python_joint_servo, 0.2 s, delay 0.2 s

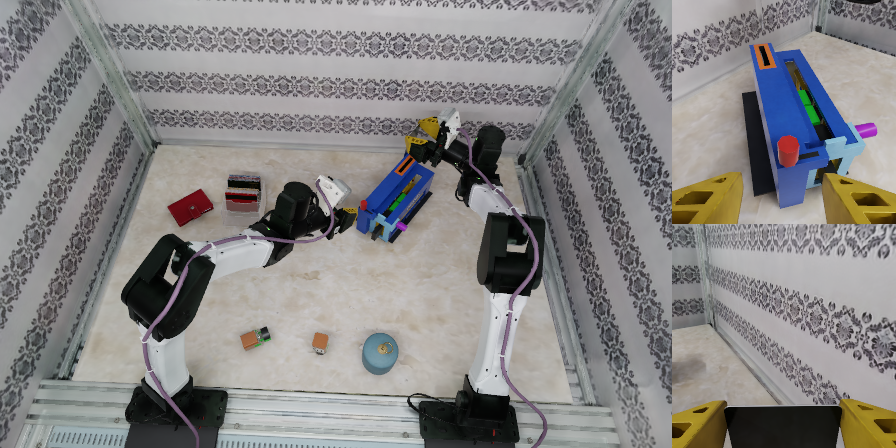R joints -3 135 101 36 -59 -2, 609 -193 230, 57 82 1, 82 -56 6, 53. L joints -34 110 66 24 15 5, 434 -33 159, 62 -70 -35, -75 -66 0, 38. Camera -121 -27 954, 53 2 -85, 5 -100 1
right.servo_j([-0.054, 2.354, 1.762, 0.620, -1.027, -0.028])
right.gripper.move(0.053)
left.servo_j([-0.593, 1.919, 1.146, 0.414, 0.260, 0.089])
left.gripper.move(0.038)

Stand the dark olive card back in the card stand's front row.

right.servo_j([-0.017, 2.207, 1.497, 0.722, -1.075, -0.257])
right.gripper.move(0.046)
left.servo_j([-0.499, 1.856, 0.995, 0.589, 0.549, -0.311])
left.gripper.move(0.047)
